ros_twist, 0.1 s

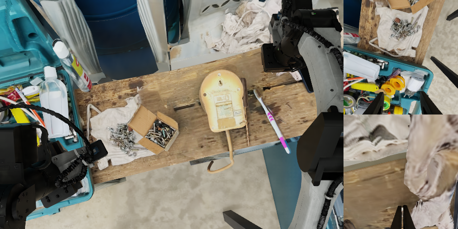R 466 -358 13, 0 0 -100, -16 -99 0, 3. L 310 172 175, 22 -16 -96, -95 -27 -17, 50. Camera 245 -28 818, 19 -4 -98, -22 -98 0

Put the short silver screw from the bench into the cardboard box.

right_twist: {linear: {x: -0.006, y: 0.001, z: 0.096}, angular: {x: 0.06, y: 0.00, z: 0.00}}
right_gripper: {position: 0.000}
left_twist: {linear: {x: 0.000, y: 0.000, z: 0.000}, angular: {x: 0.00, y: 0.00, z: 0.00}}
left_gripper: {position: 0.050}
